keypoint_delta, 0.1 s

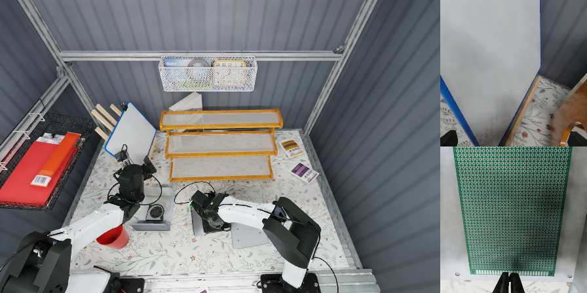R -8 854 285, -4 99 12, 98 1 20, 4. L -329 689 477, -32 28 91, 90 -21 38, 92. Camera 880, 1 77 64, 100 -1 0

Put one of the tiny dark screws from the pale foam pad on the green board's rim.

R498507503507500497498500496 L500500500
